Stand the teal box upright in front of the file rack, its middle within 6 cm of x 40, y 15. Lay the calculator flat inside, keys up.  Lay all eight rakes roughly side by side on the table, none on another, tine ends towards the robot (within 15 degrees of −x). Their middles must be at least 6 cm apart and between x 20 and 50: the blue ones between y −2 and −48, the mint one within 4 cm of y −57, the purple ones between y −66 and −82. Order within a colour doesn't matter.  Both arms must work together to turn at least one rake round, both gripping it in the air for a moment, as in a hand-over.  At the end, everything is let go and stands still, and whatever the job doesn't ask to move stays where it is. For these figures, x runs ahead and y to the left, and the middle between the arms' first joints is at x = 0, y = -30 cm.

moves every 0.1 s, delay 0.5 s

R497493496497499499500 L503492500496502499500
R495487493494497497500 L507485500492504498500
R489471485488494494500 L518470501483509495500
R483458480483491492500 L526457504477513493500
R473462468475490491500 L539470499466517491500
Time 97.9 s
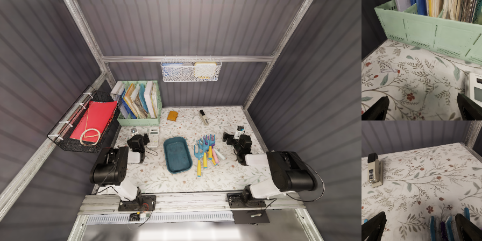C550 R589686365503539592599512491093 L414690363459543581590504544094

R469478455467491492500 L551495489456520490500
R466506440458494493500 L558524478448522489500
R468521430454498494500 L559537472445522490500
R469523425455501494500 L547541470452518491500
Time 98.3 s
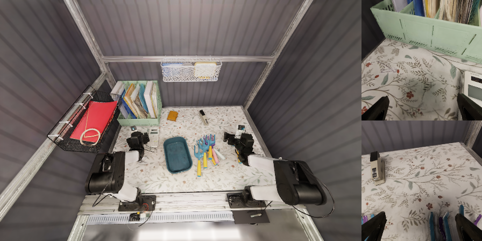C550 R587676362502543590599509494093 L416680366464551578592504539094

R472516424458504495500 L537537471461514493500
R478511431463506495500 L522530474474509495500
R484509437466507494500 L512522483485505497500
R492508449473507494500 L507513490492503498500
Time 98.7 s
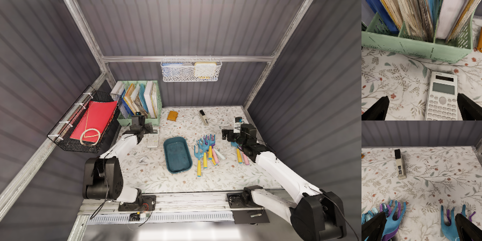C550 R573664352494564576600504505093 L432674371485578561598505518094

R497504459479506495500 L505507496496502499500
R502501472486506496500 L504505497497502500500
R503499481491504497500 L503504497498502500500
R502498488494503498500 L503503497
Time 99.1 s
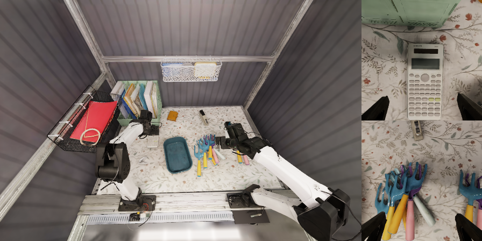C550 R559666331494588546600504506093 L440685366495593536600503506094

R502498492496502498500 L503503497
R501497495498501498500 L503503497
R500497496 L503503497
R500497496 L503503497
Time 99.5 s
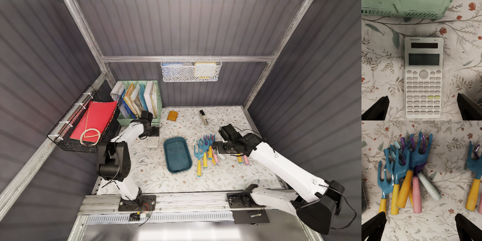C550 R559667324498594535600501502093 L440686366495594535600503506094

R501497497 L503503497
R501497497 L502503497
R501497497 L500503498
R501497497 L500502498
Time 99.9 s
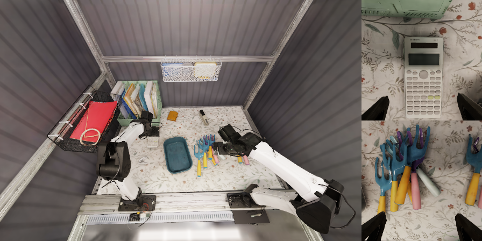C550 R559667323499594533600501501093 L441686366496594535600503505094

R501497497 L499502498
R501497497 L499502498
R502497498 L499502499
R502497499 L499502499
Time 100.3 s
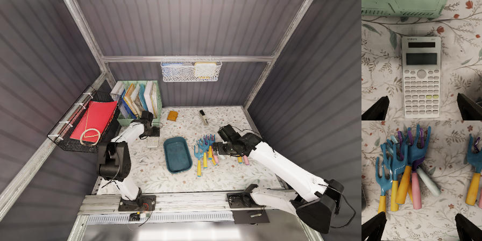C550 R559667323499594533600501501093 L441686365496594535600503504094

R502499500 L499502499
L499502499
L499502499
L499501499
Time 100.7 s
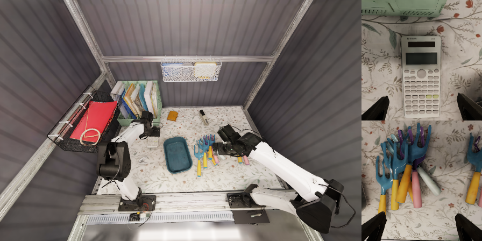C550 R558666322499595533600501501093 L441686365496594534600503504094

hold
hold
hold
hold
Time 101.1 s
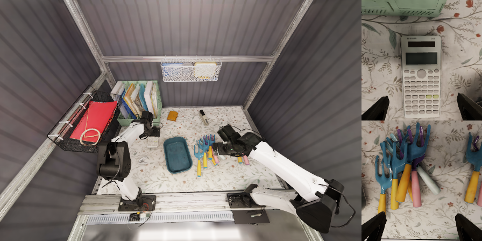C550 R559666322500595532600500501093 L441686365496594534600503504094

hold
L500504502
L500508503
L499517506
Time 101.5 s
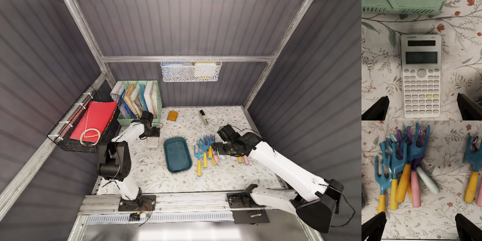C550 R559666322500595532600500500093 L441687365496594533600503504094

L499524509
L499528509501501500500
L500528509
L500520508503501500500
L500513508504500500500
L500507508504500499500
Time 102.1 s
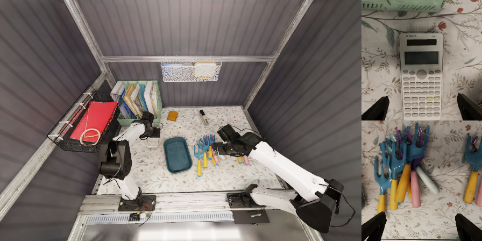C550 R559666322500595532600499500093 L441691365496595532600503504094

L500506507504500499500
L500507506503500500500
L499507504
L499506504502500500466
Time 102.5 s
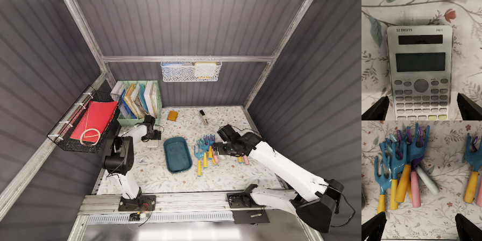C550 R559666322500595532600499500093 L442700365496595530600503503094

L499505503502500500466
L499503503502500500482
L499504503502500500482
L499497503502500500482
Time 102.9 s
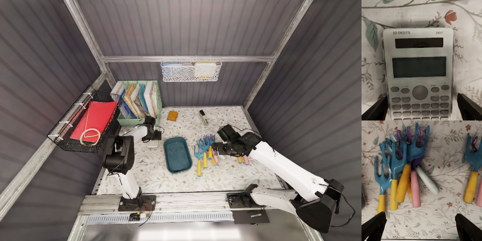C550 R559666322500595532600499500093 L442702366497595532600503502086

L499490503
L499474503
L499457503
L506443498502499500490
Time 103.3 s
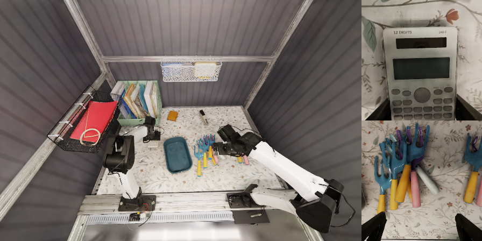C550 R559666322500595532600499500093 L442702366497595532600503502078

L513432496505498500490
L525433484506496500490
L538440473505494500490
L545453463504492500490
L546462460503489500490
L544475458503486500490
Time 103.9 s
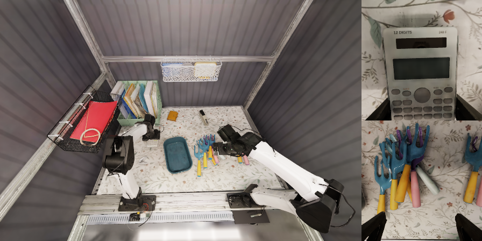C550 R559666322500595532600499500093 L443694365497596529600503502078

L543486456503485501490
L541494455503484501490
L540496457504484501490
L536494464505484500490
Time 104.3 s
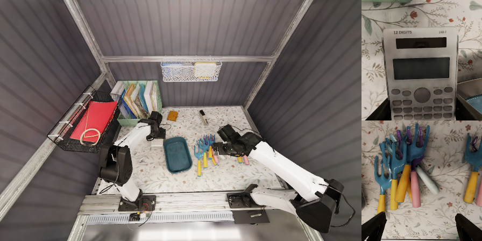C550 R559666322500595532600499500093 L459680356498595531600502502078

L531492470506484500490
L521492479506485500490
L514492486506487500490
L506492496506489501490
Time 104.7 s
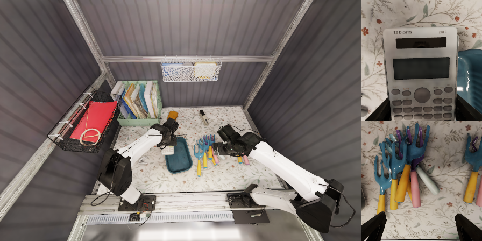C550 R559666322500595532600499500093 L477681340494596528600504507078

L501493501505491501490
L498492505505493501490
L498491506505495501490
L499490507505497501490
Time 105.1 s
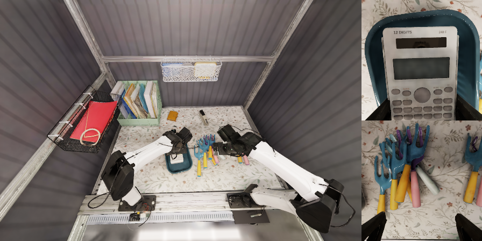C550 R559666322500595532600499500093 L488681329493596529599503515078

L499490506505498501490
L499490506505498501490
L499490506505498501490
L499490506505498501490
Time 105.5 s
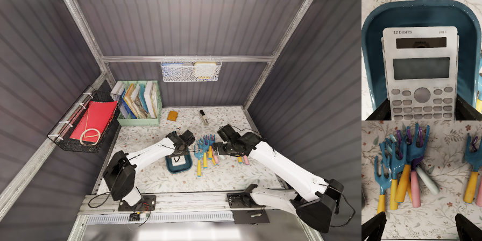C550 R559666322500595532600499500093 L489681328491595528598503521078

L499490506505498501490
L500490506505498501490
L500491506504498500490
L500493504503499500490
L499495503
L499495503
L499495503
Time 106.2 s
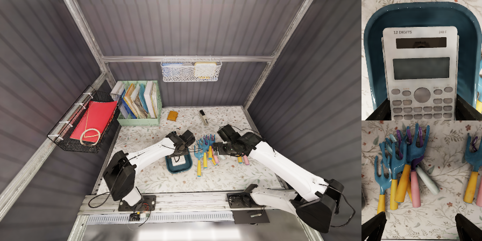C550 R559666322500595532600499500093 L488681328490595530598504522078

L499495503
L499495503
L499495503
L499496502
L499497502
L500497501
L500498501
L500498501
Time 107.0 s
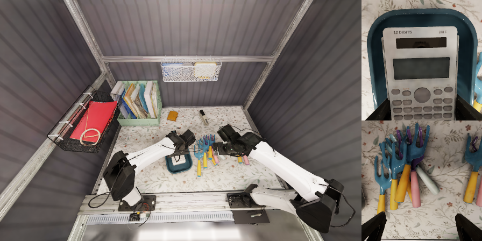C550 R559666322500595532600499500093 L488680329489594531597504522078

L500498500
L500498500
L500498500
L500498500
L500498500
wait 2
R503500500 L500505500
R505500500 L501511499
R507500500 L502527499
R509500500 L501543497
R508500499 L501552497
R506500498 L503554499
R504500497 L505543502
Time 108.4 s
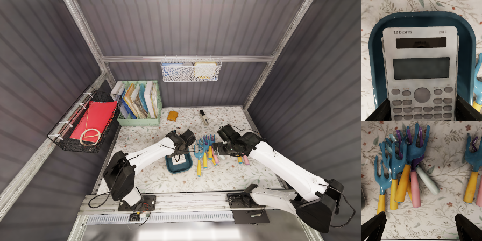C550 R559666322500595532600499501093 L489679329489594532597503523078

R504501497 L506532503
R504501497 L505521502
R504501497 L503518500
R504501497 L500516498499500500514
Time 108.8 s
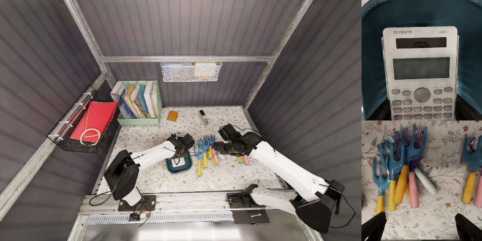C550 R560666323501594533600499500093 L487692328488594532597505523078

R503501497 L499516496498500501512
R503502497 L498507496498500502510
R503502497 L496500494497501502500
R503503497 L497483494497501503500
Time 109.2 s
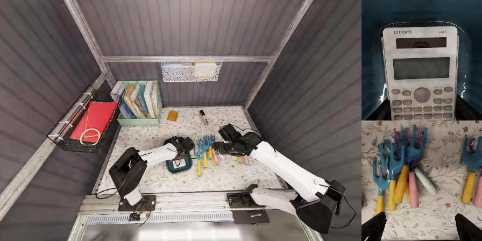C550 R560666323501594533600499501093 L489697329491594534597501523079

R502503497 L499466495497501502500
R502503497 L511457499496501503485
R502503497 L519458499494500505485
R502503497 L530475499489500510464
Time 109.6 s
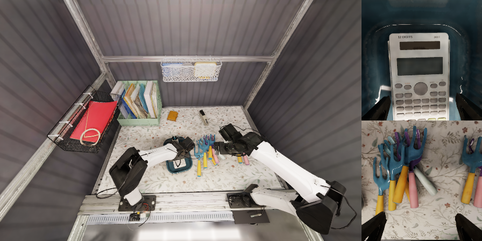C550 R561665323501594533600499501093 L489697330491593534597501524090

R502503497 L535496496484500515471
R502503497 L525513492483499517478
R502503497 L513516488484499516492
R501503497 L497512485487499512500
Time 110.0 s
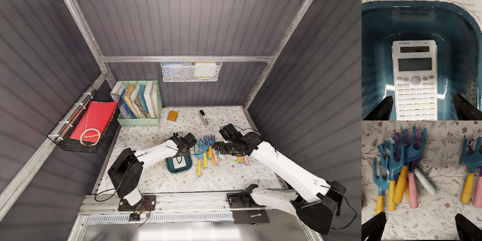C550 R561665323501594533600499501093 L495682333493593536597498523076

R500502498 L492510487491499508500
L490512487492499506500
L493513489493500505500
L495513491494500504500
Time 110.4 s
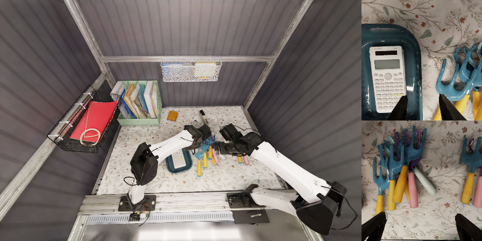C550 R561666322500594533600500501093 L510678337486594530597508522041

L497513492494500503500
L497513492495500503500
L497513492495500503500
L497513492495500503500
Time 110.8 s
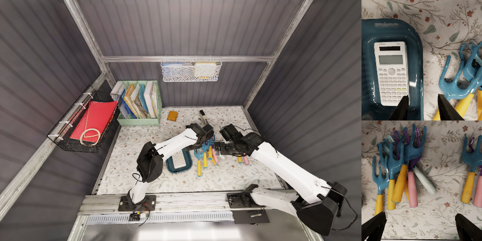C550 R561666322500594533600500501093 L508677335481595526596513523041

L497513492495500503500
L497513492495500503500
L497512493495501503500
L498512493495501503500
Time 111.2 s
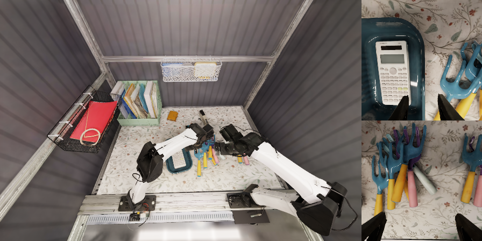C550 R561666322500595533600499501093 L508677335481595526596513524041

L498512493495501503500
L498512493495501503500
L498512493495501503500
L498517493495501503500
L498520493495501502500
L498530493496501502495
R500499500 L499537494497501501495
L501540496
R500500500 L504540498
L506533500
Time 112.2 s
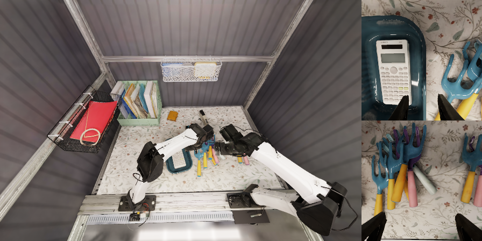C550 R561666322500595533600499501093 L508678334480595524596515523041

R500499500 L506528500
L505520500499500499464
R500500500 L503514498498501499464
L501512497498501500486
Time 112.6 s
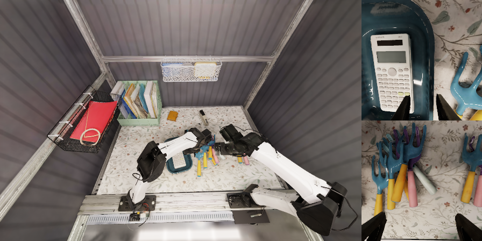C550 R561666322500595533600499501093 L506688333477595523596517523036

R500499500 L500512497
L500512496
R500500500 L499512496497501501500
L499506496497501501499
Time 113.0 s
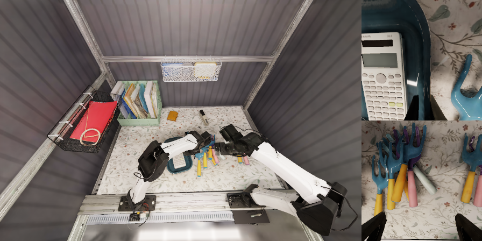C550 R561666322500595533600499501093 L507692333479595524596515523001

R500499500 L499501496497501501499
L500487497
R500500500 L499473497
R500499500 L489463500
L476459502498502502499
R492503497499501500500 L453461506498503503499
R483507493 L437457512499505502499
R463516483498504500500 L424460518500506501499
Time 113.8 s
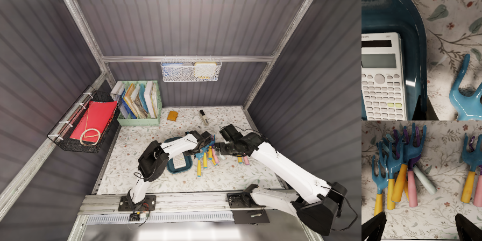C550 R561666322500595533600499501093 L508690333480595523596514523002

R448524476497507500500 L421468518500508502499
R438531469499510499460 L423481517499510502499
R436532466502514499460 L428490518500512501499
R443532469505515500468 L430495521500512500499
